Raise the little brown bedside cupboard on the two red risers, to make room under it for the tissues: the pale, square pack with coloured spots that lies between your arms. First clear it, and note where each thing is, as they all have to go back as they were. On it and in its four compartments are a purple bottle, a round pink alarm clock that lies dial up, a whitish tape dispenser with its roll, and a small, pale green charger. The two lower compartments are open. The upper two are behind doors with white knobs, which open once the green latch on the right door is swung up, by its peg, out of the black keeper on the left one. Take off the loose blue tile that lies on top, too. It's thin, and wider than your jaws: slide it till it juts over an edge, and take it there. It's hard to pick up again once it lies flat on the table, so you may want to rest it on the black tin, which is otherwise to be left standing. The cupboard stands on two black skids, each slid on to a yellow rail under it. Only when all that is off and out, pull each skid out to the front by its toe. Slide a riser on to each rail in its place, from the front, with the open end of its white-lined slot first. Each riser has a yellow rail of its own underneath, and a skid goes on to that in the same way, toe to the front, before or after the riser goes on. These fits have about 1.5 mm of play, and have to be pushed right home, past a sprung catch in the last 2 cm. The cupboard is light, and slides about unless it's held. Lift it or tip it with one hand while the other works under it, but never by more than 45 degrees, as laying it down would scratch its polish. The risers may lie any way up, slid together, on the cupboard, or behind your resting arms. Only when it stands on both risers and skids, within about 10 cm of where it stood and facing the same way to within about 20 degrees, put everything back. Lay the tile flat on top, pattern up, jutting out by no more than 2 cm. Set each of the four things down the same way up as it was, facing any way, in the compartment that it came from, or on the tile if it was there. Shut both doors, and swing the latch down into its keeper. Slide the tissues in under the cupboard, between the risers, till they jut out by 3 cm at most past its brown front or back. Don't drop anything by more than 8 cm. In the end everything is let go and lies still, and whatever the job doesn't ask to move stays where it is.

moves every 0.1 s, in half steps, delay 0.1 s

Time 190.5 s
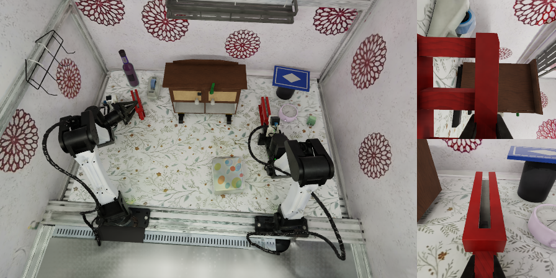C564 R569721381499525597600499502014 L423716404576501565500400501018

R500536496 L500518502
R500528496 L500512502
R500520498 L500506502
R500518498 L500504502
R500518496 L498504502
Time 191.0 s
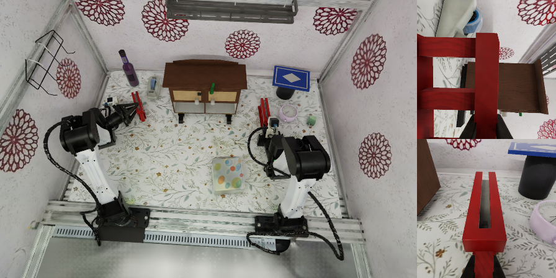C564 R569723382499525597600499501014 L424718403576501565500400501018

R500518496 L500504502
R500520496494500498534 L500504502500498500540
R500520496494500498534 L500504502500498500540
R500520496494500498524 L498504502498498500527
R501526492490500499500 L500508502
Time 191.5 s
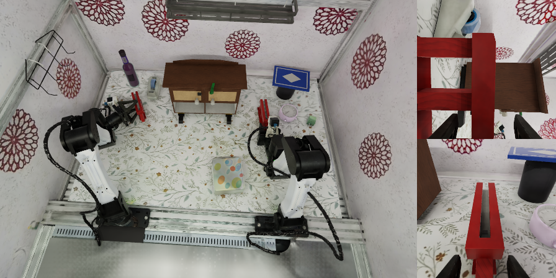C564 R569722382499523597600499502046 L424718403576500565501400500056

R501526492490500499500 L500508502
R499520492492500501500 L500508502
R502518494492500501500 L500506502
R500516494494500500500 L500506502
R500512494 L500504500
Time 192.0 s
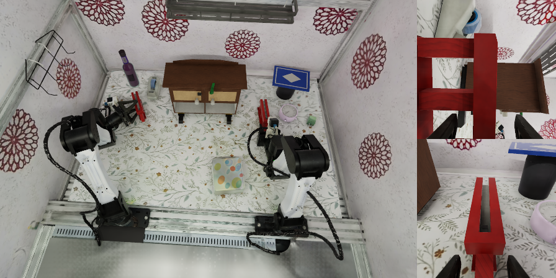C564 R569724382499525597600499502046 L424718404575501566501400501057

R500508496
R500506496
hold
hold
R499498492 L496498494
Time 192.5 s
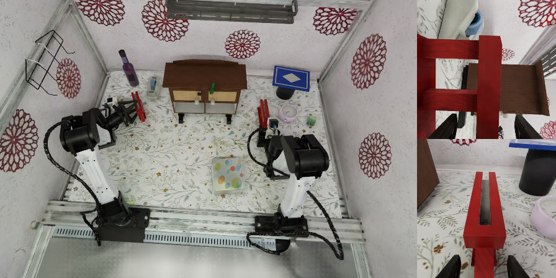C564 R569726381499527596600499502046 L423719404575502566500400502057

R501494488 L491498491
R500486474 L483496479502504500500
R500474466 L474496466
R500460462506500500500 L465496458
R500452464510500501500 L463492456502502500500
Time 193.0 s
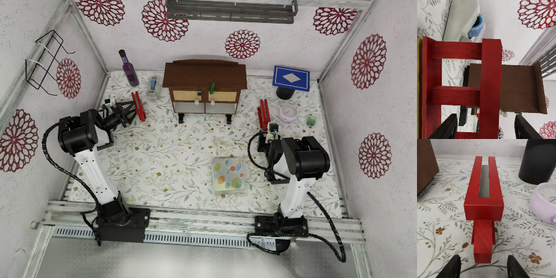C564 R570728375499531595600499502046 L420720402574502567500400503057

R500456474510500501500 L474484464504504502500
R501468478508500499500 L484480469506506504500
R499474492506500500500 L497474478508506503500
R500476498506500502500 L501472486508506503500
R498478504506500502500 L503472488506506504500
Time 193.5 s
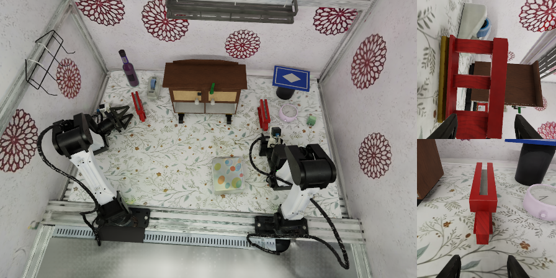C564 R570724370499530595600499502046 L415721398574502568499400505057

R498480504506500502500 L503472490508506503500
R498482504506500500500 L501472490506506504500
R500480504506502500500 L501472490506504504500
R500482504506500500500 L501476492506504502500
R498486502 L500488494
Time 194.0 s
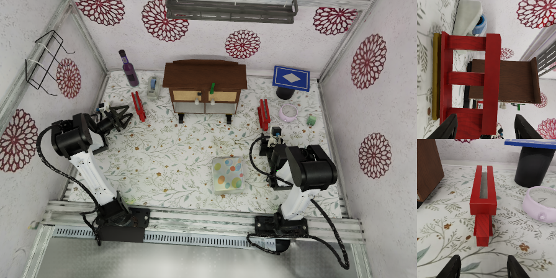C564 R570723370499529596600499502046 L415719397575502566500400502057

R498494502 L500500498
L500502498
hold
L500504500
L500504500
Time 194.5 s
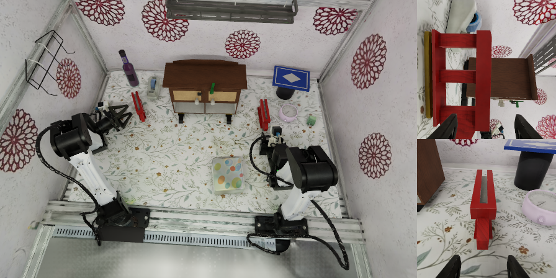C564 R570722370499528596600499502046 L415717396576501565501400501057

L500506500
L500506500
L500506500
L500506500
L500506500
L500506500
L500506500
L500506502
L500506502
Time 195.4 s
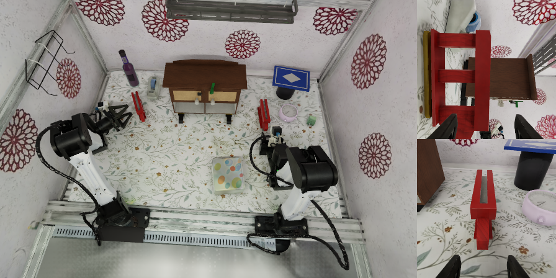C564 R570722370499528596600499502046 L415717396576501565500400501057

hold
hold
hold
hold
R496508496486504507500 L499492486502498502500
R491516491471508512500 L498488470504496504500
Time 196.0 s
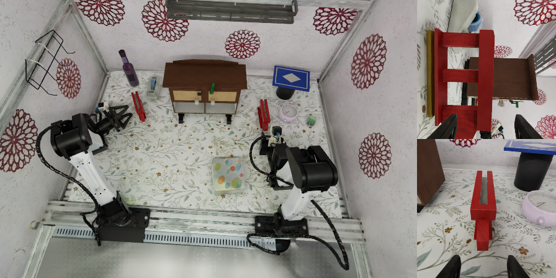C564 R570722370499528596600499502046 L415718396576501565500400502057

R466480500471510520500 L500476438502490502500
R446454508472514526500 L498456416504484504500
R409462516476514528500 L518422433506478506500
R387488517476516526500 L537406459508474505500
R373532512469514522500 L568398502506476506490
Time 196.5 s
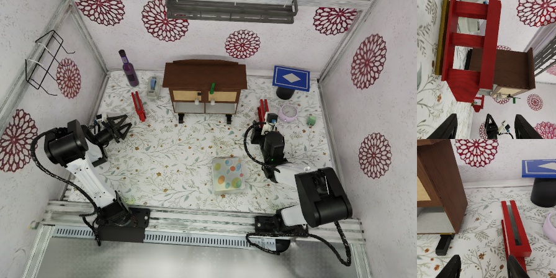C564 R555704375493527596599513503046 L417716382570503572497400508057

R371546513469516518500 L592400524500478502490
R373542514471516516500 L602404551498482502494
R371532517475516516500 L597416566494482500500
R371526517477514516500 L590426586494484498500
R369528519477514516500 L589424600496486498500
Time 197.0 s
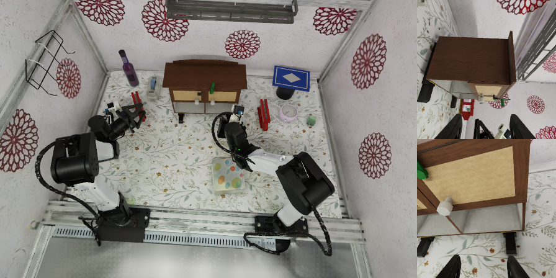C564 R520704379486536592596528504046 L439696387567503574500400503048

R367530519477512514500 L574426585502490500500
R365530519477510512500 L560432566506496500500
R389526515482508507500 L531464538
R413522514486506505500 L512486523
R464530508488508499500 L505496510
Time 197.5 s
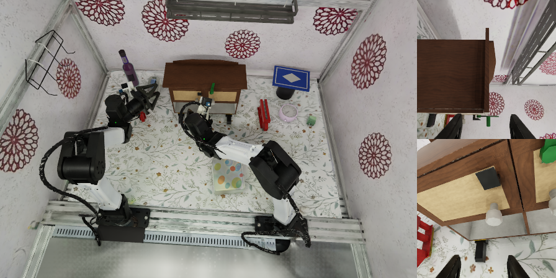C564 R487701384479539590591541503046 L452684400566500575501400500048

R498534504490510495500 L505492508
R516538501491510491500 L506488506
R516536501491508491500 L506486506
R514534501493506490500 L506486504
R512532501493506492500 L504488504
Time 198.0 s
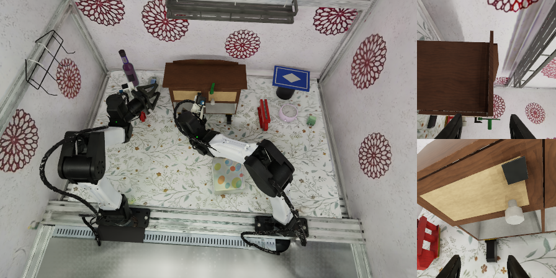C564 R483702385479541589590543501046 L453685400565501576501400501048

R510528501495506492500 L502492500
R508518501496504494500 L500494500
R504506502
R502496502 L500496498
R500494502 L500496498
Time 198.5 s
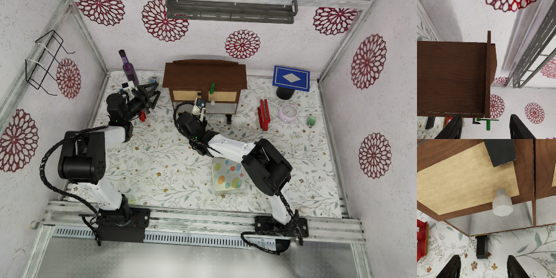C564 R485706385483544588592539498046 L453684401565501576500400501048

R500496502 L500496498
L500496500
L500496498
L500496498
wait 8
L504496504
L507498508
L517498519
L524500528
L520506527
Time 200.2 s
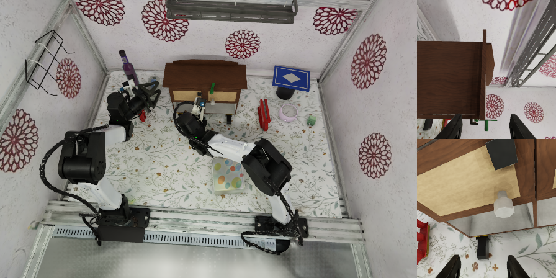C564 R485706385483544588592539498046 L454683401565500576500400500048

L516524529494498500500
L514534527492498501500
L514532529492498501500
L514530527492500501500
L512526523492500501500
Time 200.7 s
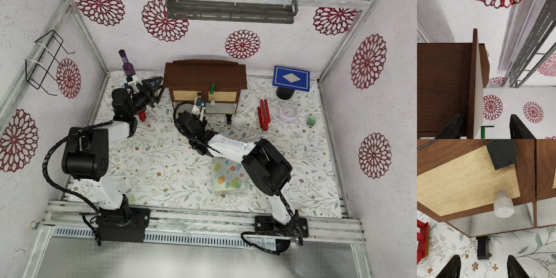C564 R485706385483544588592539498046 L458681405565498576500400497048

L511528521492500501500
L513530521492500501500
L513532521492500501500
L509532517492498501500
L505530514492498501500
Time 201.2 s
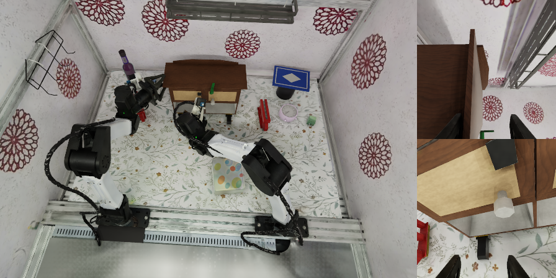C564 R485706385483544588592539498046 L460680408566497575500400497048

L503530510492498501500
L501530510492500501500
L501530510492500501460
L503528510492500501460
L503524508494500500471
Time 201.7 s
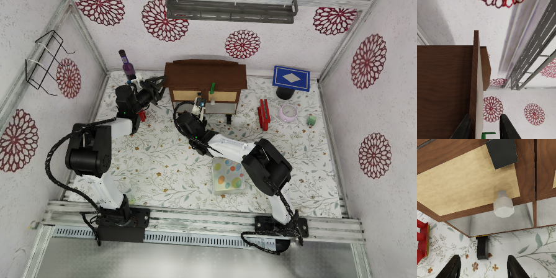C564 R485706385483544588592539498046 L460683409565500576500400499018

L500498502502500500493
L500500502502500500494
L500500502502500500494
L500500502502500500494
hold
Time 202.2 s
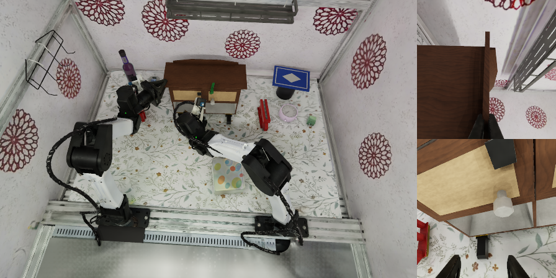C564 R485706385483544588592539498046 L460684409565500576500400501006

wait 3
L506502500496498506494
L510504501493498512494
L522490501493498520494
L534480496492498527494
L542468491494496532494
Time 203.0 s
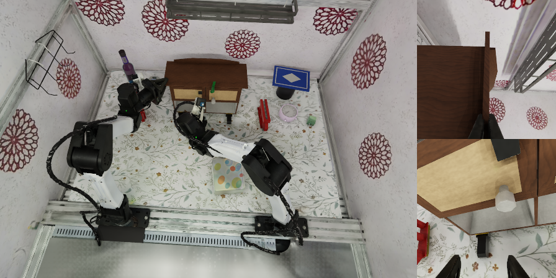C564 R485706385483544588592539498046 L462682411565503576502400502006

L543466487494496534494
L543468487494496534494
L541470487494496534494
L541470487494496534494
L541472485496496534494
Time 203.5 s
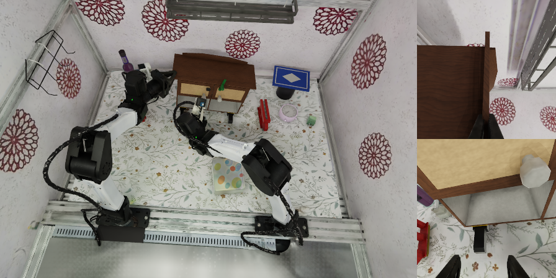C564 R485706385483544588592539498046 L472673411564512576516401501006

L541474483496496534494
L539474483496496534494
L541474483496496532494
L537476484496496530494
L523486486496498526494
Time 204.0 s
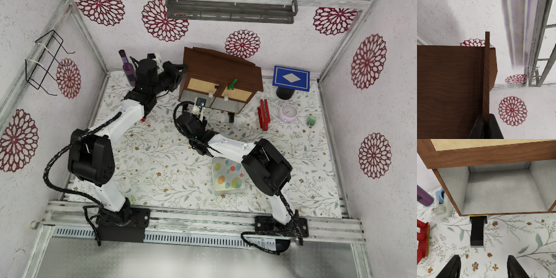C564 R485706385483544588592539498046 L483664410561520576531405500006

R492500505 L515488491497500518494
R487500509 L509488491499500514494
R483502511 L509486491501502512494
R487516509500502498500 L507486491501502510494
R490534505496502494500 L501490492501502508494
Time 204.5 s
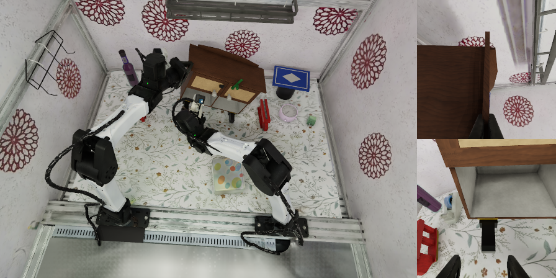C564 R482701387481541589590543499046 L488661410560524576537407500006

R490542505495502492500 L497492490500502506494
R486536507495502492500 L497492490500502506494
R486530507495502492500 L497492490500500506494
R486530505495502492500 L497494490500502506494
R492534501495502492500 L495494490500502506494
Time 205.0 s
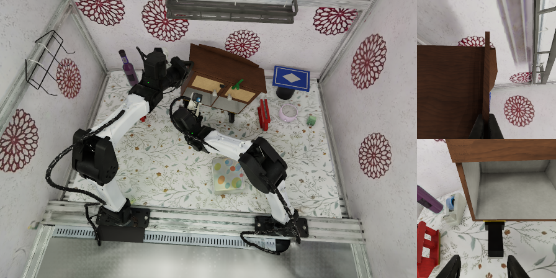C564 R480701389481540590590543499046 L488660410560525576538408500006

R498538496495502490500 L495494490
R502538494495502490500 L495494490
R502536494495502490500 L495496492
R504536496495502492500 L495496492
R504536496495504492500 L495498492
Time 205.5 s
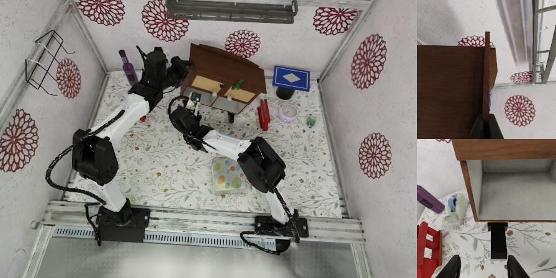C564 R479701389481540590590543500046 L488660410560525576539408500006

R504532496495502492500 L495498492
R504524496496502494500 L498500494
R504512498
R504504500
hold
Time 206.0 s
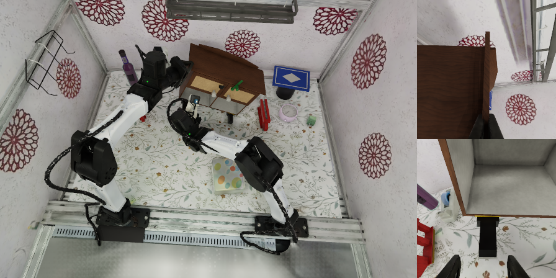C564 R479705389483543589592540498046 L488659409560526576540409500006

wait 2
R501506508
R497508516
R494518534
R491520551
R491512551
R495504546
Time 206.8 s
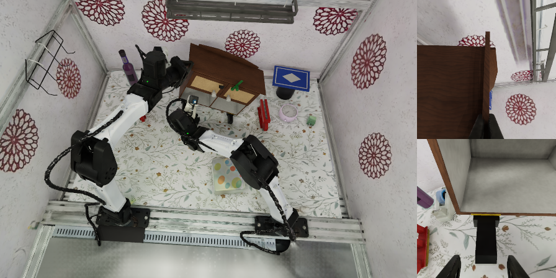C564 R478710392485544588592539496046 L488659409560526576540409500006

R494494528
R491486517500496504500
R493486511
R495486510
R497492508500496502495
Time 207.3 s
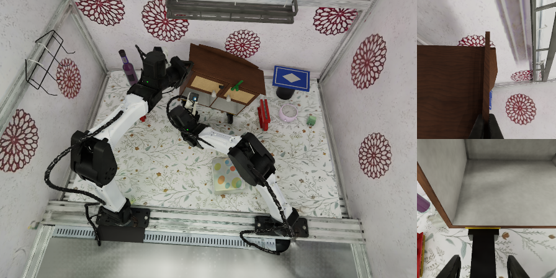C564 R478711396485544589592539496046 L488659409560526576540408499006

R497494508500496502495
R499492508500496502494
R498494506502498502494
R498496504502498500494
R498498500502500500494
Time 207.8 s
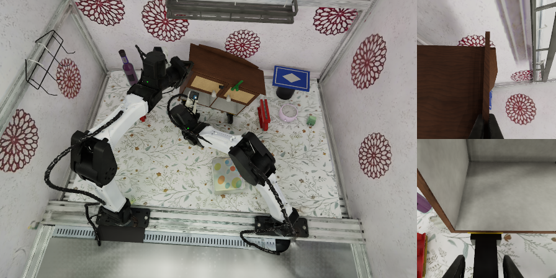C564 R477711397483544588591541497037 L488659409560526576540408499006

R498498500502500500494
R498498500502500500494
R498498500502500502494
R498498500502500502494
R498498500500500500494
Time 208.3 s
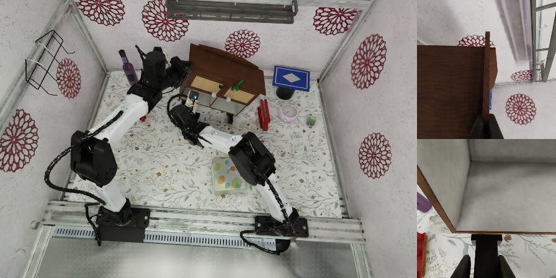C564 R477710397483544588591540498026 L488659409560526576540408499006

R500500500500500500494
R500500498500500500494
R498500498500500500494
R498500498500500500494
R500500500500500500495
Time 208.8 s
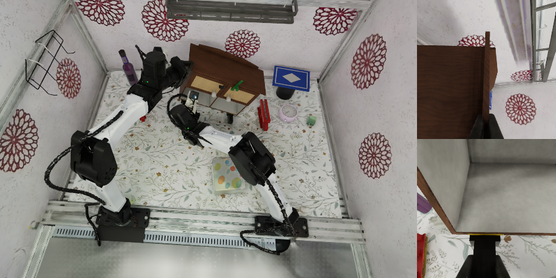C564 R477710397484544589591540497020 L488659409560526576540408499006

R500500500500500500507
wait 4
R500500498
R500500494
R501500488
R501500482
R502500474
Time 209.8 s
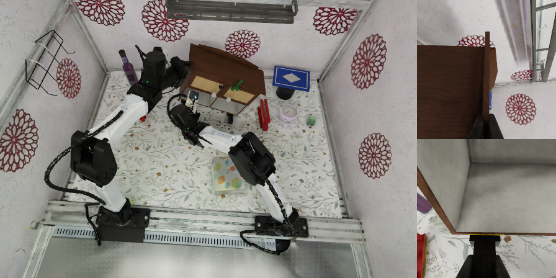C564 R477710397483543589591540497020 L488659409560526576540408499006

R502500466
R503500448
R500500434
R501498420494500498500
R503498420494502500500
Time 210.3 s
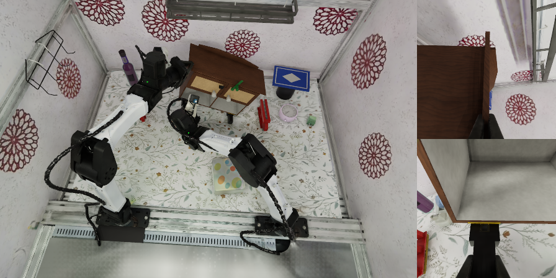C564 R478711393484541590591541497020 L488659409560526576540408500006

R504496438
R502496446
R501496452496498500500
R503496450
R501496452
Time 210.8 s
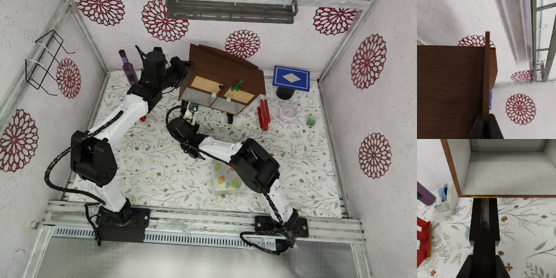C564 R477711384485542590591541497020 L488659409560526576540408500006

R501496458
R501496460
R501496460494498498500
R501496454494498498500
R501494458494498498500
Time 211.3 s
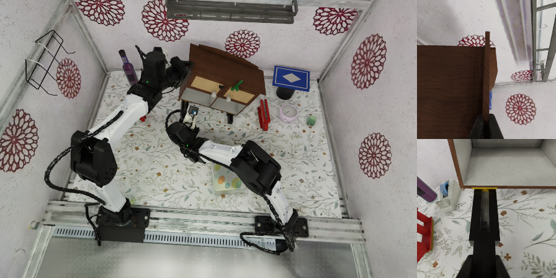C564 R477711380485541590591541497020 L488659409560526576540408500006

R504496466494496498500
R504494474496496498500
R505494478
R505494478
R503494480
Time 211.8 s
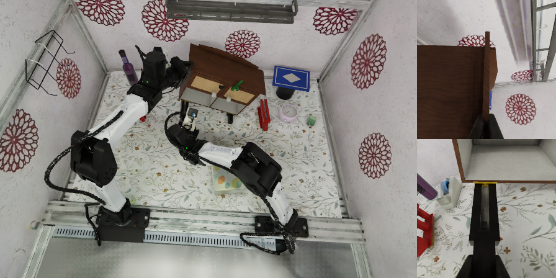C564 R477711378485542590591541497020 L488659409560526576540408500006

R503494482
R501494490
R502496496
hold
hold
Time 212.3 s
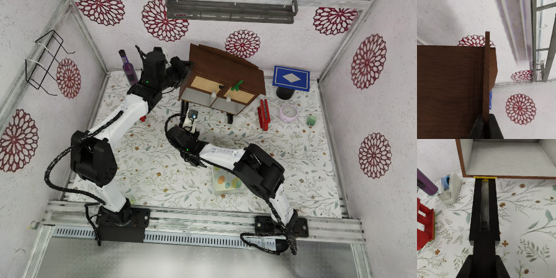C564 R477711375484544588592540497020 L488659409560526576540408499006

hold
R500498496500500502490
R499498492
R499498478
R498498466
R497498454
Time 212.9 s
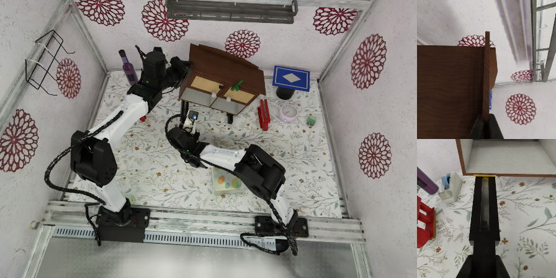C564 R477711373483544588592540498020 L488659409560526576540408499006

R499500448
R499500458
R504496472502506500490
R510486495504510502490
R512480507506510504490
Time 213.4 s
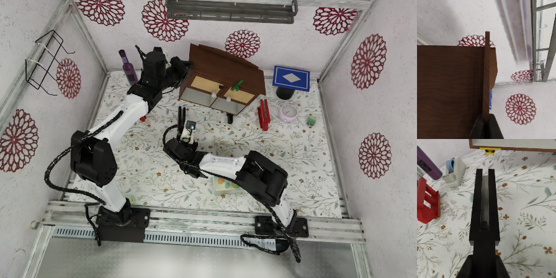C564 R475713363480547586592539500020 L488659409560526576540408499006

R513478511508510503490
R513478511508510503490
R511480511508510501490
R511480513508510501490
R509482511508508501490
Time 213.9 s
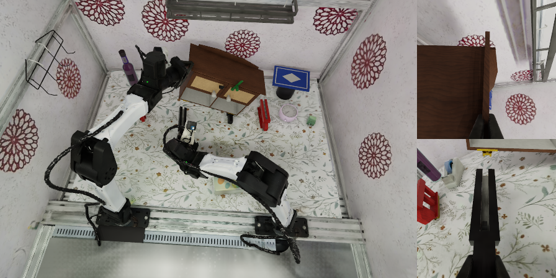C564 R476713363482547586592539498020 L488659409560526576540408499006

R505484510506504502490
R501486508504502504490
R498488506
R496492504
R496496502
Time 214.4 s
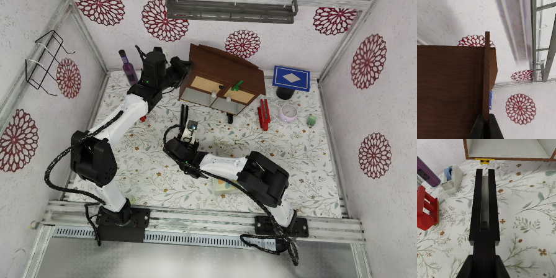C564 R477711363484544588592540497020 L488659409560526576540408499006

hold
hold
hold
hold
R498516506502498494490
R501530512503498490490
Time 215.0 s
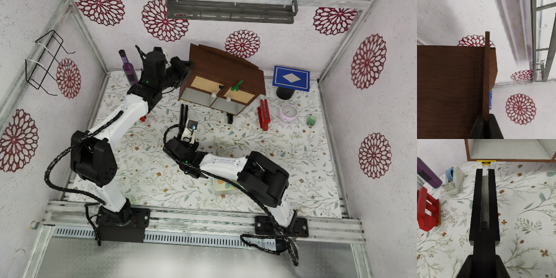C564 R477710364483544588591541497020 L488659409560526576540408499006

R514566531502498472490
R529608546499498454490
R549620569496500432490
R557604580493502422490
R545564573496502438490
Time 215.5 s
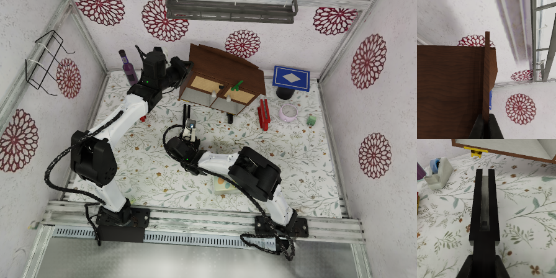C564 R480720371491545589597523499020 L488659409560526576540408499006

R534542560499502452490
R522550531498502468490
R517568511494500476490
R512578499493500482490
R510574499493502488490
